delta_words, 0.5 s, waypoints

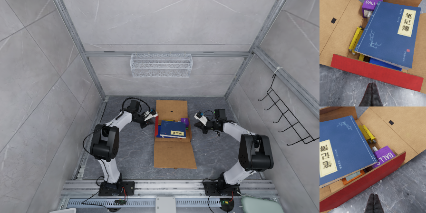R 263 796 488, -67 63 39, 52 2 86, 0. L -46 782 496, 71 68 15, 23 -2 -97, 0. Camera 889, 1 77 64, 100 -1 0

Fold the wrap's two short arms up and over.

R left 29 down 1 away 1 tipnear 1 tipright 2 L right 20 down 10 away 4 tipnear 1 tipleft 3
